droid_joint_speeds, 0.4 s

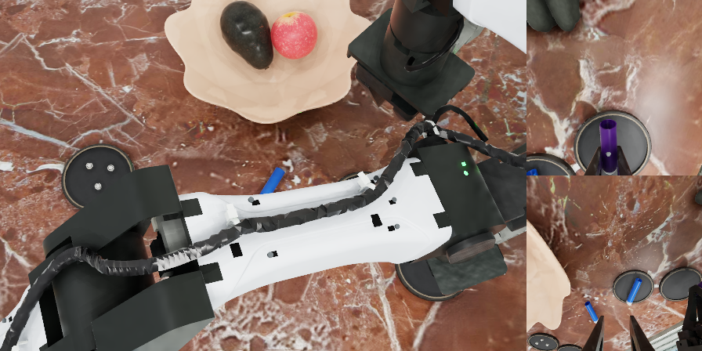R joints 30 108 93 -76 0 75, 302 -126 132, -2 0 -100, -71 -71 2, 23. L joints -71 135 112 -49 0 0, 172 -200 45, 9 -29 -95, -95 -32 1, 13. Camera 4 2 718, 35 1 -94, 1 -100 -1

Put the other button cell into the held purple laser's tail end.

[0.00, 0.00, 0.00, 0.00, 0.00, 0.00, 0.75, 0.00, 0.01, 0.02, -0.01, 0.01, 0.01, 0.93]
